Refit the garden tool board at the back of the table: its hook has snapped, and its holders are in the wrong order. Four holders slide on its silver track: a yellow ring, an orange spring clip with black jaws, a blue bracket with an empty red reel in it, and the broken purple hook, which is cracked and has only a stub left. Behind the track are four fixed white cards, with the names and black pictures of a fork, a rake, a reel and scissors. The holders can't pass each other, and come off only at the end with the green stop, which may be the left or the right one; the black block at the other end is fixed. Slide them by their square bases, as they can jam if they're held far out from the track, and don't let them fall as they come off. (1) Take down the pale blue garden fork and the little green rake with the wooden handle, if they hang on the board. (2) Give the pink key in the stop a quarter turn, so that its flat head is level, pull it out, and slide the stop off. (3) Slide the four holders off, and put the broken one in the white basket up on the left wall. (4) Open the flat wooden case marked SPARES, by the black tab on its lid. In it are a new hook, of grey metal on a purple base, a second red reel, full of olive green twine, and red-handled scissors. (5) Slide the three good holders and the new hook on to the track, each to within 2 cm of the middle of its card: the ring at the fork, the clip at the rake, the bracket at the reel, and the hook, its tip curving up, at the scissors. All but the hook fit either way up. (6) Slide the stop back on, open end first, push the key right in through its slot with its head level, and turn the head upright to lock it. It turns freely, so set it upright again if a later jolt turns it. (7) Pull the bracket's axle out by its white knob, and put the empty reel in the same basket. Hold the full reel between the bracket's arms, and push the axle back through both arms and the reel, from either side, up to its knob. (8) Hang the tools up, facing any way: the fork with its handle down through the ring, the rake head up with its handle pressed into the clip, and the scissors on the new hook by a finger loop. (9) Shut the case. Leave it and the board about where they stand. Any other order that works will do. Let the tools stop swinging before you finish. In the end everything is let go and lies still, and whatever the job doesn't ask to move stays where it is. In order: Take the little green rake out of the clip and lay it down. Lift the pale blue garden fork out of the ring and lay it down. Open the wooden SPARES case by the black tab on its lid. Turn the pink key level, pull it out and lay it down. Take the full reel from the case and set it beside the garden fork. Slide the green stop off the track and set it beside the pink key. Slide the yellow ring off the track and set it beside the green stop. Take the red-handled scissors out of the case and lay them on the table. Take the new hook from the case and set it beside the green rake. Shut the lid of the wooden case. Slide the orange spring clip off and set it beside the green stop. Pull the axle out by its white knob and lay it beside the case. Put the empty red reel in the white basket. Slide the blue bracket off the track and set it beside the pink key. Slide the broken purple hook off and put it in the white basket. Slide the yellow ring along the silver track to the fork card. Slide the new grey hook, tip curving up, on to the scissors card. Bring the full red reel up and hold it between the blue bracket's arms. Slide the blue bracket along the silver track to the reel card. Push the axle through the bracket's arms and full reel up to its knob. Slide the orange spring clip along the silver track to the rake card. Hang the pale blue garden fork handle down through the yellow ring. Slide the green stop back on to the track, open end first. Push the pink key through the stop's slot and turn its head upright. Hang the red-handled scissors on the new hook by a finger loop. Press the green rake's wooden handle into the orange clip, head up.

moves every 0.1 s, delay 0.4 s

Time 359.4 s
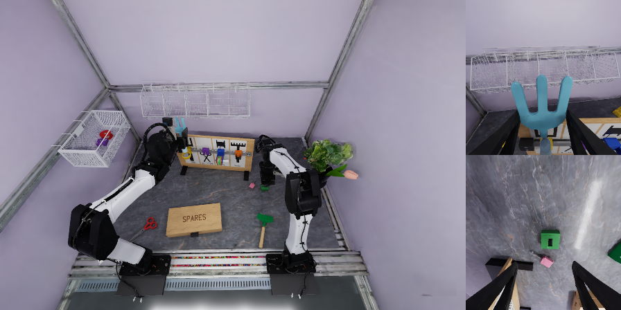C551 R535705376498600500497500400078 L437640402508507599600502492065

R503506488495500499500
R503505488495500499500
R503505488495500499500
R503505487495500499500
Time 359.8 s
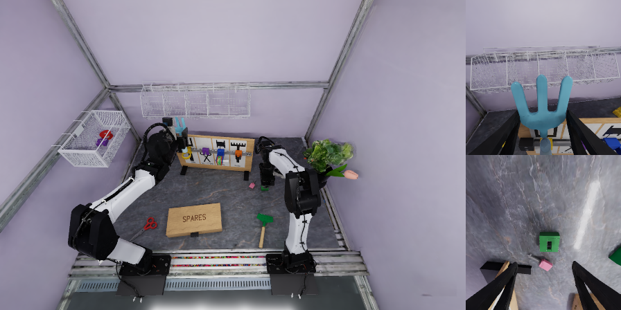C551 R535707376498600499497499400078 L437640402508507599600502492065

R503504488495500500500
R503502491496500500500
R502500494
R501499496
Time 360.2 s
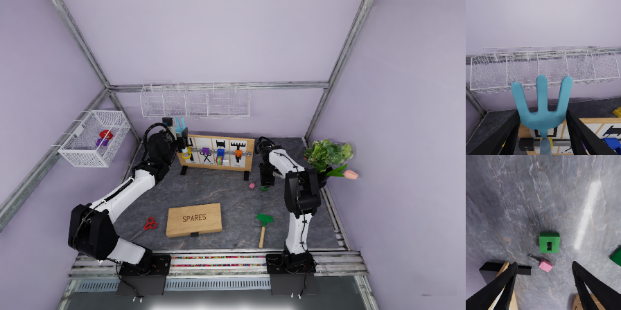C551 R535708375498600498497498400078 L437640402508507599600502492065

R500499498
hold
hold
hold
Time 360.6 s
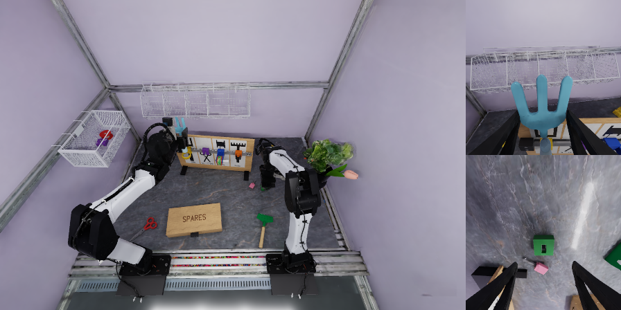C551 R536709373499600495497495400078 L437640402508507599600502492065

hold
R501508502
R502515502
R502519503
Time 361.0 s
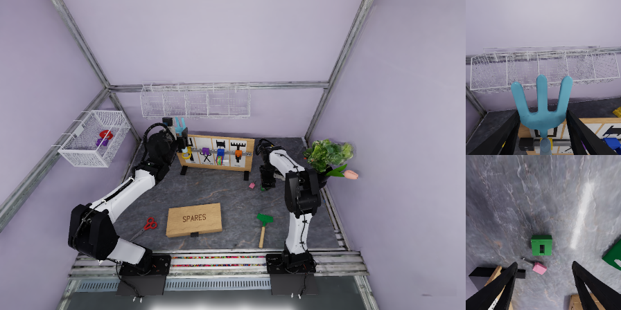C551 R536709373498600494497494400078 L437640402508507599600502492065

R502517505
R500515506
R499513506
R499513505
R499514505
R499514505
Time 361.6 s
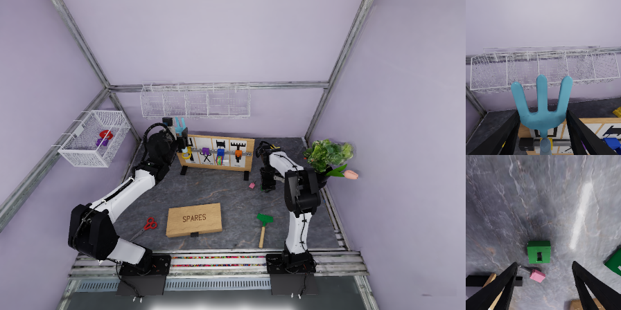C551 R536713372499600493497493400078 L437640402508507599600502492065

R499513505
R499511505
R500508505
R500506504
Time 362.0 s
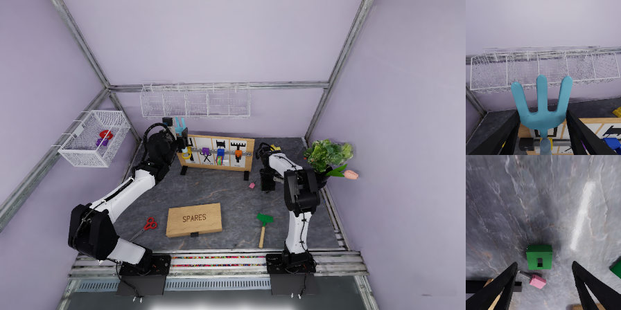C551 R537716372499600493497493400078 L437640402508507599600502492065

R500505504501500500494
R500504503500500500494
R500504503500500499488
R500504503501500500488
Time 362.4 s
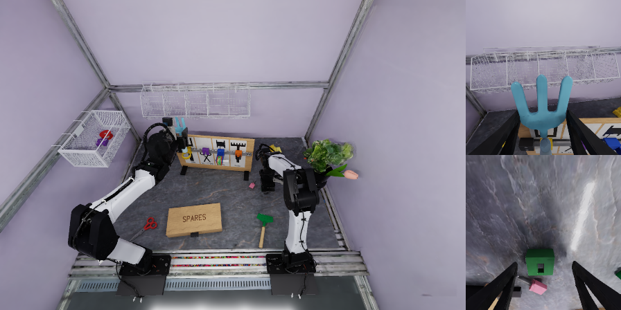C551 R536719372498600493497493400078 L437640402508507599600502492065

R499502503501500500488
R499500503501500500488
R500500502501500500488
R500500501500500500488
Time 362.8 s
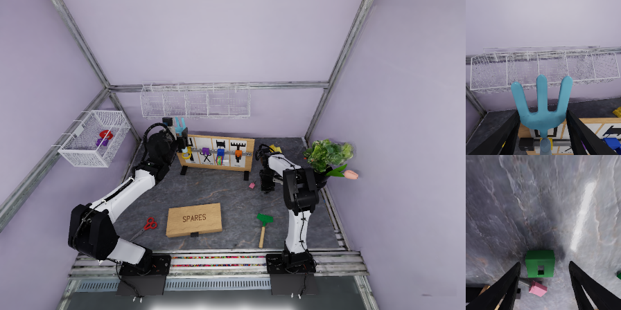C551 R537719372499600493497493400066 L437640402508507599600502492065

R500500501500500500488
R500500501500500499488
R500500501500500500488
R500499501500500500488
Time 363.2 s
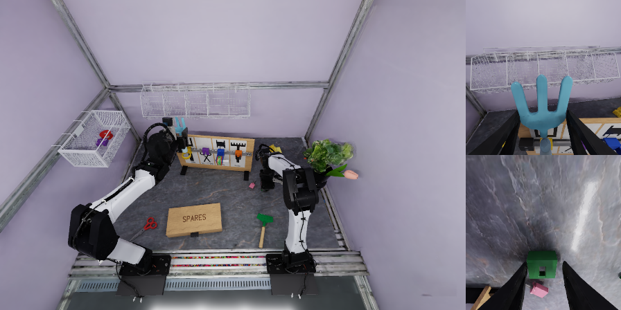C551 R536720373498600494497494400047 L437640402508507599600502492065

R500499501500500500494
R500499501500500500494
R500499501500500500494
R500499501500500500504
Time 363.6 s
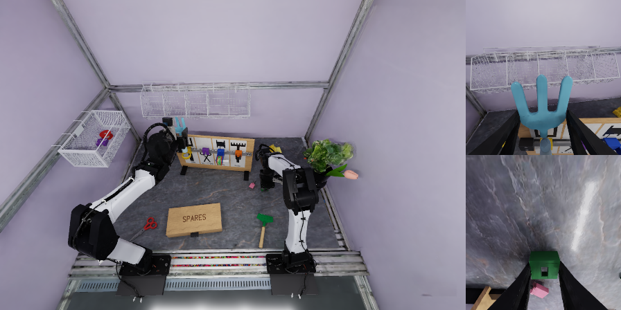C551 R536720373498600494497494400037 L437640402508507599600502492065

hold
hold
hold
hold
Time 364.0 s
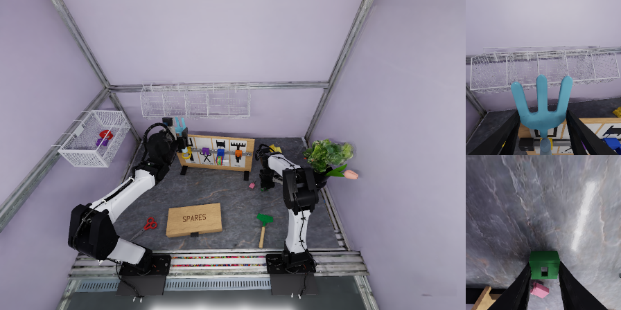C551 R536720373498600494497494400037 L437640402508507599600502492065

R500488499
R500477499
R499463500504500499500
R498453499507500499500
R497456500515501499500
R495460504522502499500
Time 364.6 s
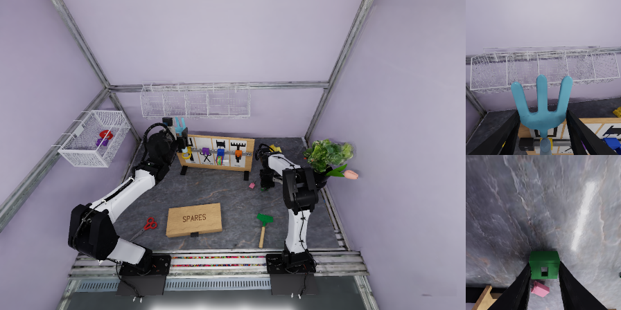C551 R536719373498600493497493400037 L437640402508507599600502492065

R492470506526502498500
R491478509527502498500
R491480515529503498500
R492478519532504499500
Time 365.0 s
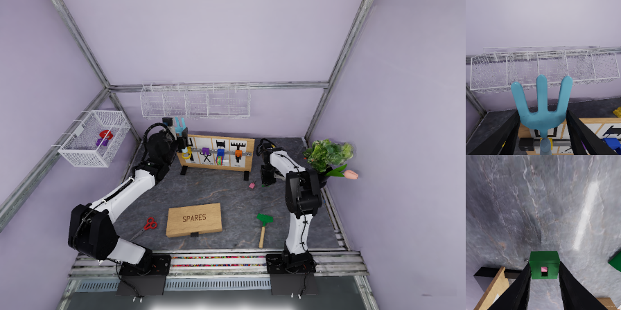C551 R536708374499600501497501400037 L437640402508507599600502492065

R491474521533504499500
R491471523535504500500
R491469524535504500500
R492469523536505501500
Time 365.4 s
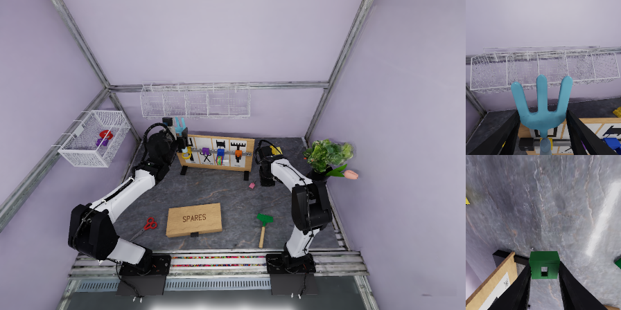C551 R534703373501598521498521402037 L437640402508507599600502492065

R491467522536505501500
R491464522536504501500
R491461522537504502500
R492460522538504502500
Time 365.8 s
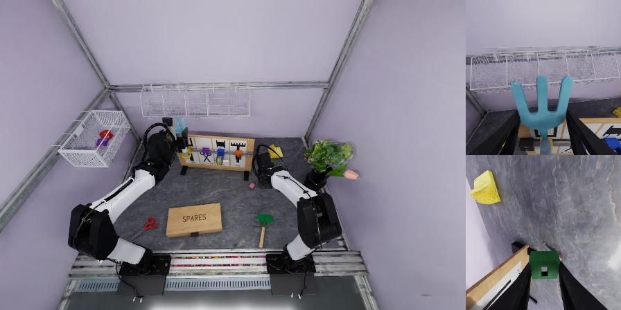C551 R531699375503589545498545411037 L437640402508507599600502492065

R492459520538504502500
R491456519538504502500
R491453518539504502500
R491451517539504502500
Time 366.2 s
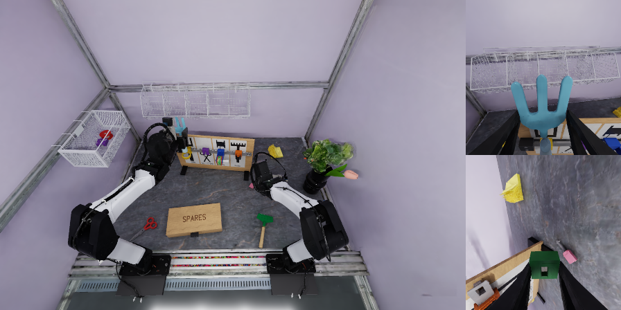C551 R529696377505574567498567426037 L437640402508507599600502492065

R492453515539504502500
R493456513538503502500
R493456510538503503500
R493452508538503504500
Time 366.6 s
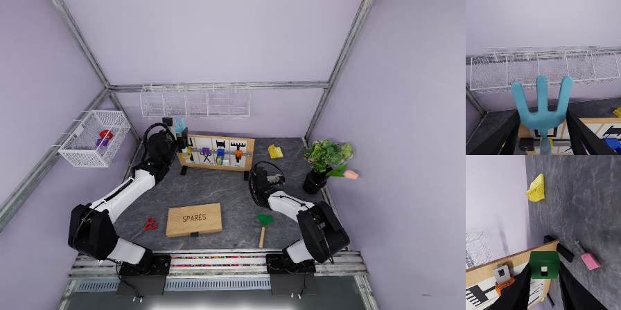C551 R526691380507553584498585447037 L437640402508507599600502492065

R495454504531502505500
R498458500524501505500
R501464496517501505500
R501474495512501504500
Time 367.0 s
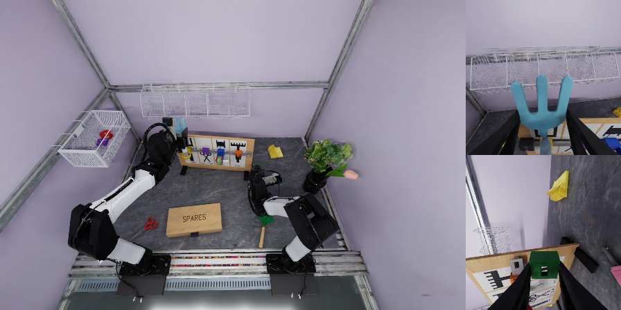C551 R523687384509529595501596471037 L437640402508507599600502492065

R501482495508500503500
R500486495506500502500
R499488495505499502500
R499489497505499502500
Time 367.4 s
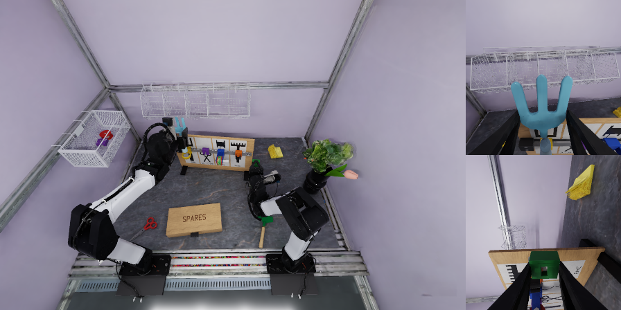C551 R522679385510512599499599488037 L437640402508507599600502492065

R500490498504500502500
R500492499503500502500
R500495499
R500497500
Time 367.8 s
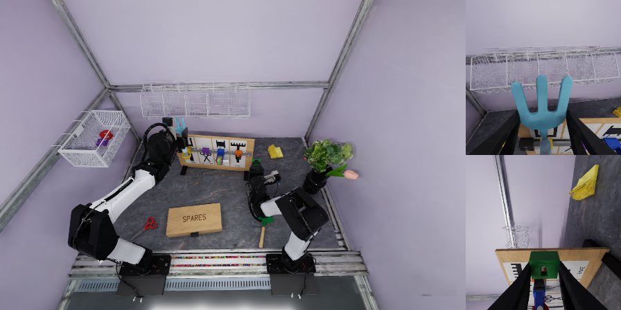C551 R522678384510508599498600492037 L437640402508507599600502492065

hold
hold
R500502500
R500502500
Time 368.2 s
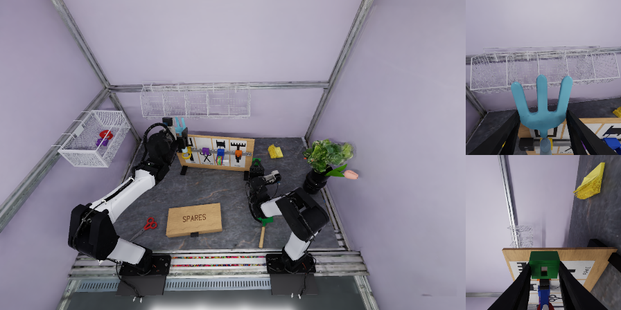C551 R522675384510505599496600495037 L437640402508507599600502492065

R500502500
hold
R500502500
R500502500
R500502500
L500506500
L501511500
L501517500
L501523500
L501526501
L501525501
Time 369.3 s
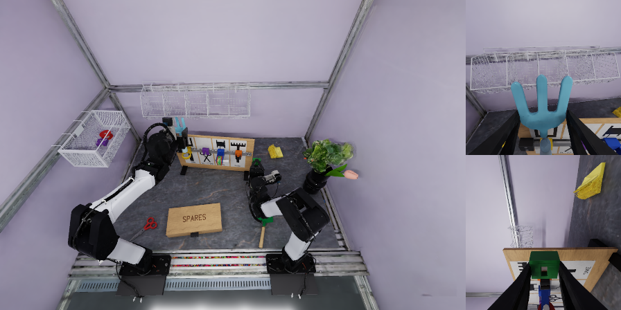C551 R522675384510505599496600495037 L437640402508506600600501492065

L501525501
L501525501
L501529501
L501535501
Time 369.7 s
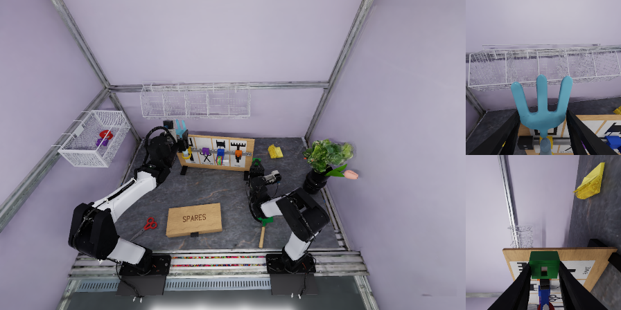C551 R522675384510505599496600495037 L437644402508506600600501492065

L501541501
L501543500
L501540500
L501533499
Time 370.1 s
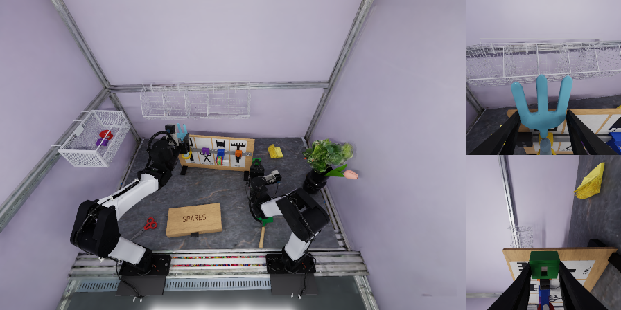C551 R522675384510505599496600495037 L437650402508506600600501492065

L501524499
L500518495506500499500
L500515493509500498500
L500515492509500498500
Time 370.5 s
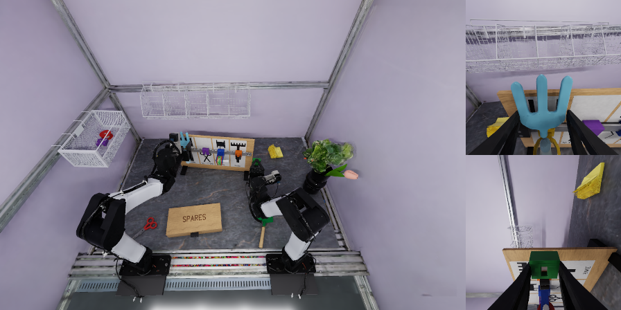C551 R522675384510505599496600495037 L437664402507508599600502492065

L500510494507500499500
L500504495508500499500
L500503494508500499500
L500509493508500499500
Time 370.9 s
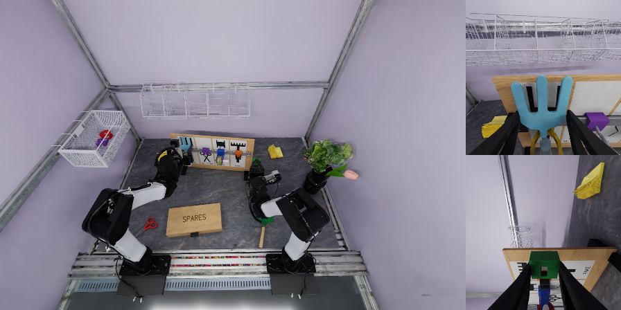C551 R522675384510505599496600495037 L437670401508504600600501492065

L500513492506500499500
L499511493506500499500
L499506494505499500500
L499504495
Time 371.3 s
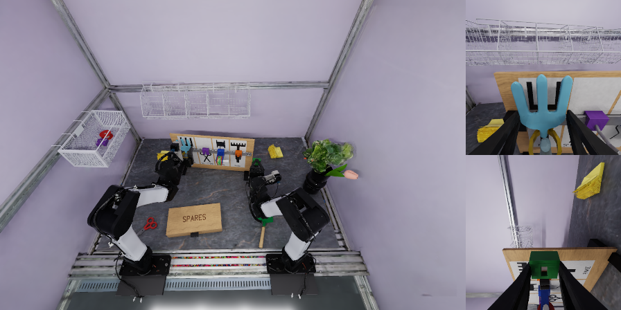C551 R522675384510505599496600495037 L437671401508496600600499492065

L499504496
L499507497
L498510497
L498511497
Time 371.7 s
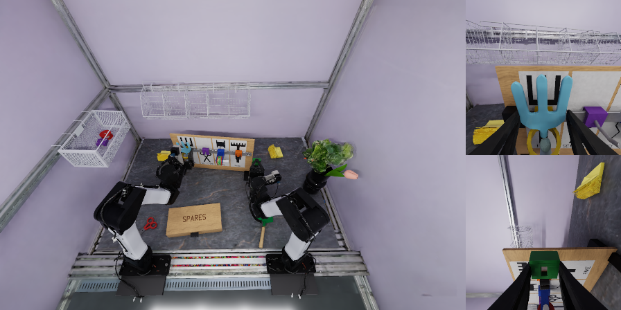C551 R522675384510505599496600495037 L438672400508490599600498491065

L499511498497500501500
L499507499
L500503500
L500502500
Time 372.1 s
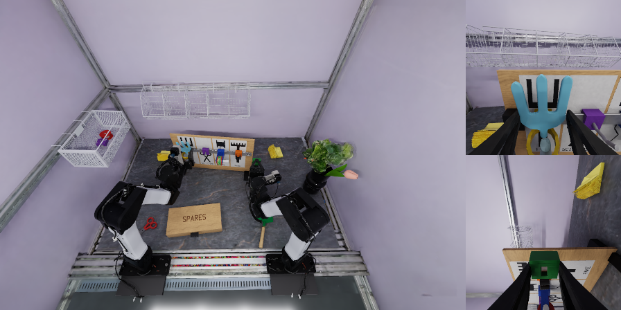C551 R522675384510505599496600495037 L438671399508488599600498491065

L500502500
L500502500
L500502500
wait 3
R505500508500500500508
R510499516
R512499523
R511499527
R505501525
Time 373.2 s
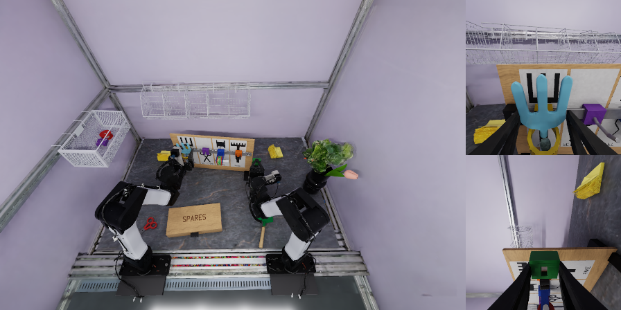C551 R522675384510505599496600495037 L437673399508490599600499492065

R501502520
R496502514
R492502510
R490502508
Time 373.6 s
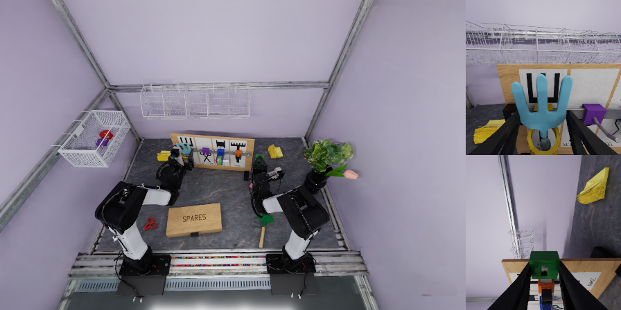C551 R527674389512505599496600496038 L437673399508490599600499492065

R491502507
R489502507
R489502508
R493502507
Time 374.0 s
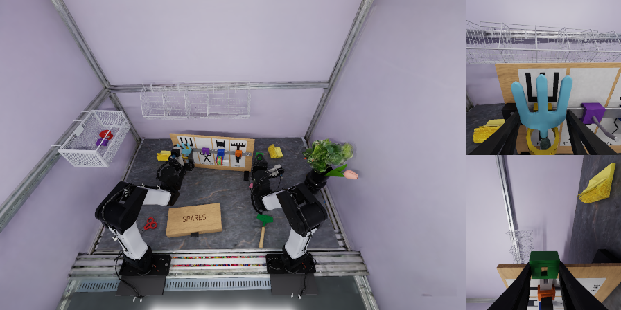C551 R527674392511505599496600495038 L438674399509490599600499491065

R496502506
R499502505
R499502505
R499502505
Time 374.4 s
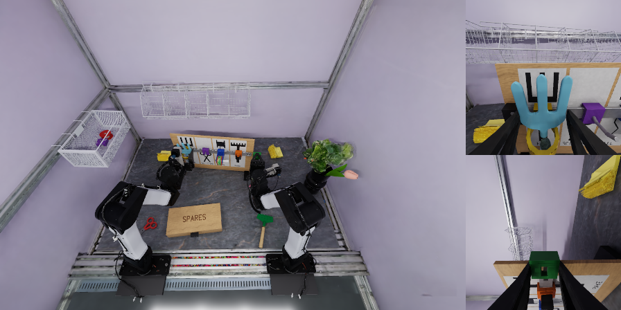C551 R523675393509505599496600495038 L438674399509490599600499491065

R499502505
R499501504
hold
hold
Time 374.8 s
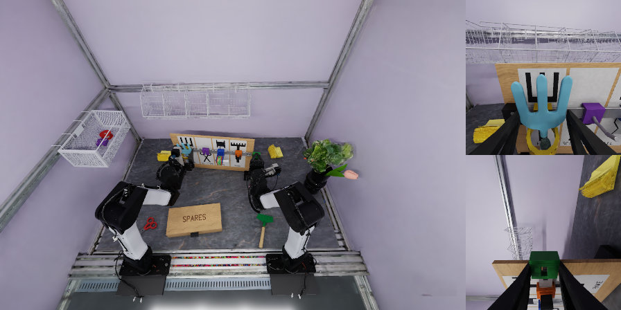C551 R523675393509505599496600495038 L438674399509490599600499491065

hold
hold
hold
hold
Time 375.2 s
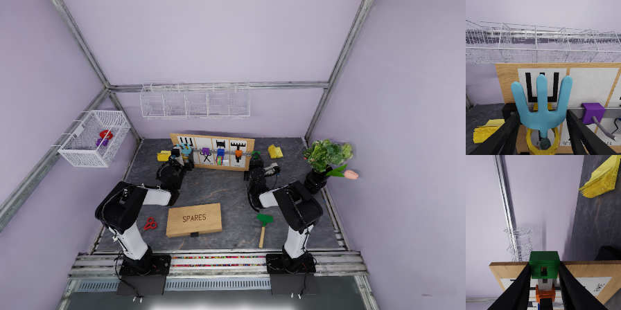C551 R523675394510505599496600495038 L438674399509490599600499491065

hold
R498500499
R496500499
R494500499
R494500499
R493500500
R490500501
R489500502
R490500501
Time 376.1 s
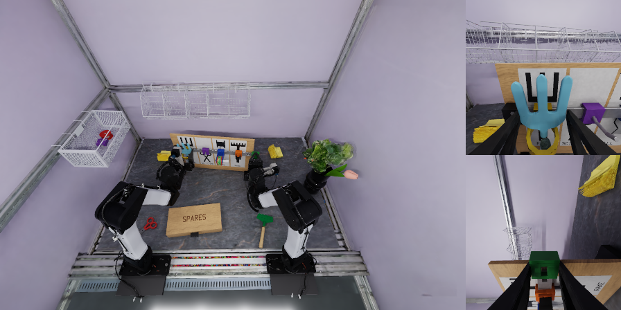C551 R522675394511506599496600495038 L438674399509490599600499491065

R493499500
R496500500
R497499500
R496499500
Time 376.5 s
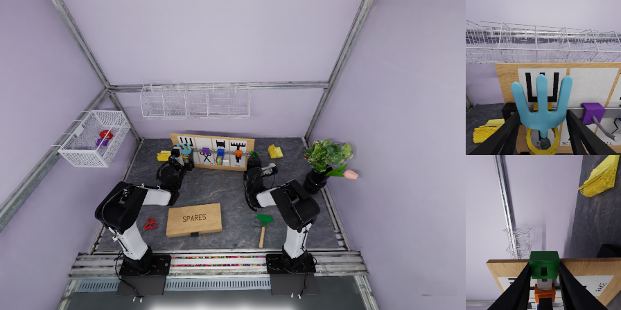C551 R520675395512506599496600495038 L438674399509490599600499491065

R497499500
R497499499
R498499499
R498499499
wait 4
R495500500500497500500
R491500501500495500500
R488500502500493500500
R485500502500492500500
R486500502500493500500
R486500501500496500500
R486500501
R485500500
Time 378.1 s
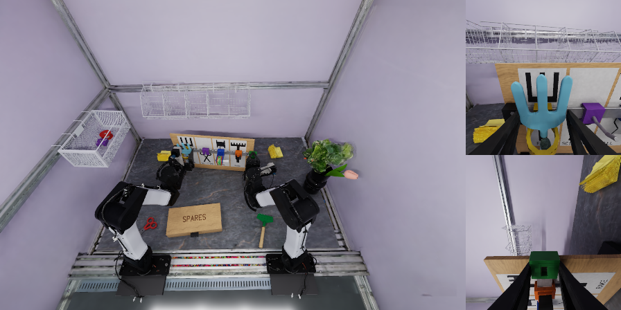C551 R518675395509506599496600495038 L438674399509490599600499491065

R489500500
R492500500
R493500500
R494500499
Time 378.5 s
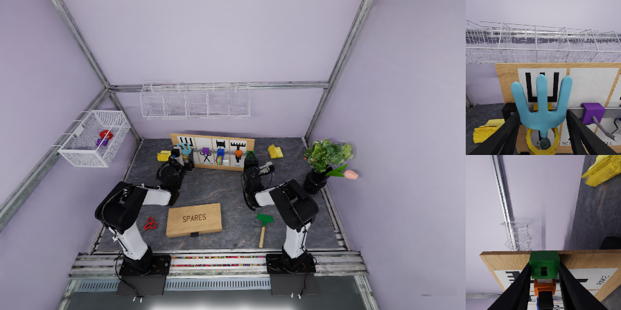C551 R516675395506506600497600494038 L438674399509490599600499491065

R494500499
R494500499
R495500500
R496500499
R497500499
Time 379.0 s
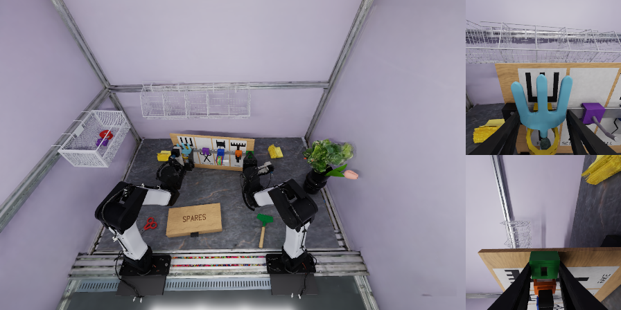C551 R515675396507506600497600494038 L438674399509490599600499491065

R497500499
R497500499
R497500499
R498500499
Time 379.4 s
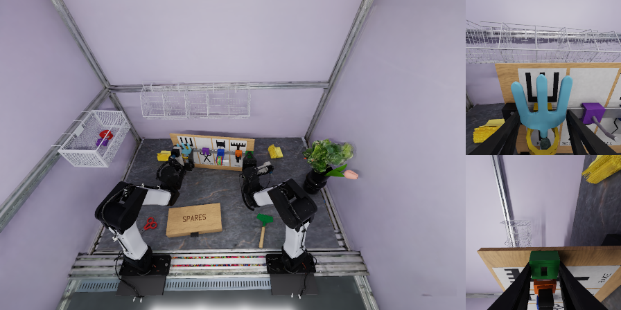C551 R514675396507506600497600494038 L438674399509490599600499491065

R498500499
R498500500
R498500500
R498500500
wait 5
R500500500500500500527 L500500500500500500516
R500500500500500500527 L500500500500500500516
R507501501500503500515 L500499500501500500510
R521502505499508500500 L500496500
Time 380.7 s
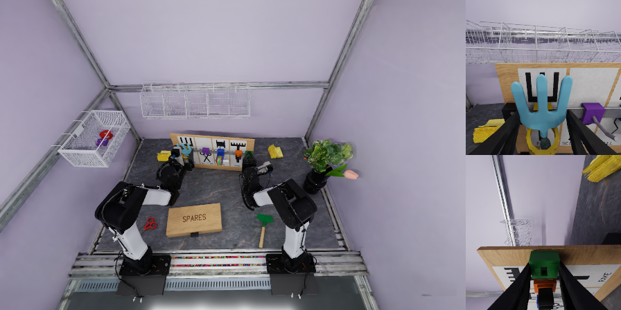C551 R514675395506506600497600494038 L438674399509490599600499491065

R521502505499509500500 L500495500
R518503504499508499500 L500495500
R512503502499505499500 L499497490
R506502500499503500500 L498498481
